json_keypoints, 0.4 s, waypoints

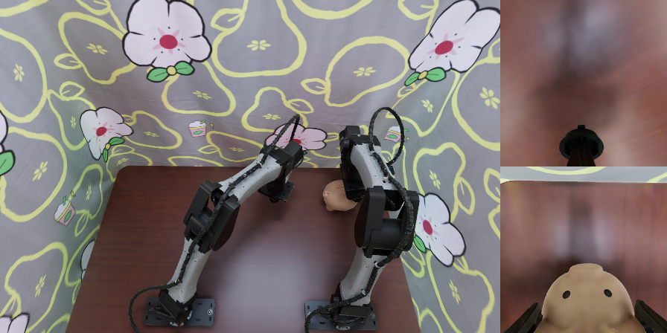R 365 -309 96, -1 -33 -94, -100 -3 2, 81. L 343 -48 66, 4 -4 -100, -47 -88 2, 1. Camera -82 20 908, 55 2 -84, 2 -100 -1
{"right": {"points": [366.0, -270.0, 209.7, 415.9, -308.0, 95.5, 314.6, -310.9, 97.2]}, "left": {"points": [338.0, -42.8, 186.1, 337.8, -57.3, 66.5, 347.5, -38.9, 66.0]}}

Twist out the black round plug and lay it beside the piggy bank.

{"right": {"points": [366.4, -270.0, 209.7, 422.1, -307.9, 95.5, 309.0, -311.1, 97.4]}, "left": {"points": [338.0, -42.8, 186.1, 337.9, -56.9, 66.5, 347.3, -39.3, 66.1]}}
